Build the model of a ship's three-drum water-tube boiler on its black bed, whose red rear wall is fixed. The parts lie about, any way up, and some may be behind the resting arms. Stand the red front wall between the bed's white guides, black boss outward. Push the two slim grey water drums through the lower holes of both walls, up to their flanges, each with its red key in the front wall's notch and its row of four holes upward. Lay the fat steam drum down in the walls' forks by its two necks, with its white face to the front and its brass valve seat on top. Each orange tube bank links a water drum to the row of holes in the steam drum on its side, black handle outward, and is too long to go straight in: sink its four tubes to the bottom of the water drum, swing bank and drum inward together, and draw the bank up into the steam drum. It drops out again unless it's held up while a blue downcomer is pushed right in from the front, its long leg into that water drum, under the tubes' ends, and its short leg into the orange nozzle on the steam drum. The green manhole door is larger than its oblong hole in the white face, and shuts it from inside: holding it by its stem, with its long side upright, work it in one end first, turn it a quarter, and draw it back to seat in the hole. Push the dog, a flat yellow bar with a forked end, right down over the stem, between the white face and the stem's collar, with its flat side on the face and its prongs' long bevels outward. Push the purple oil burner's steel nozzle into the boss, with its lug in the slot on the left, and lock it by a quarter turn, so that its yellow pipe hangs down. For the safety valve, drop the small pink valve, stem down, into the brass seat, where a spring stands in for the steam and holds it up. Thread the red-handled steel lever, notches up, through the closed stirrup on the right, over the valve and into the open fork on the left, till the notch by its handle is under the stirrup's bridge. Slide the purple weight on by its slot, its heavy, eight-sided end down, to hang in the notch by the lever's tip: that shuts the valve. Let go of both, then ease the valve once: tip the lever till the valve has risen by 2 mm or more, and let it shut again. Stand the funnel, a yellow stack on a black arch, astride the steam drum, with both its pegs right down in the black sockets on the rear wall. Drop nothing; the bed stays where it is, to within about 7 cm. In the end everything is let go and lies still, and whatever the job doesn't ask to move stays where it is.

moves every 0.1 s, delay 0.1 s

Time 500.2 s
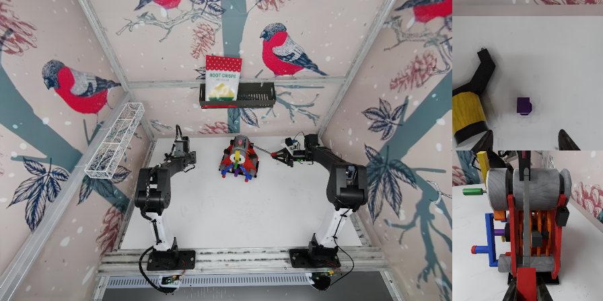C551 R557685390407528525526500596014 L443708414500571571600501499055

L498496500
L498496500
L498496500
L498496500
L498496500
L498496500
L499496500
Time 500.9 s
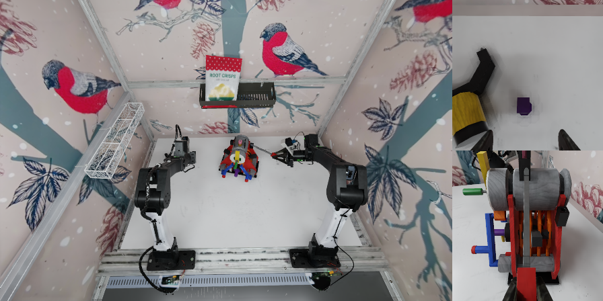C551 R557685390407528525526500596014 L443708414501571571600500499055

L500496500
L500496500
L500496500
L500502505
L499508510
L498514515
L498521518
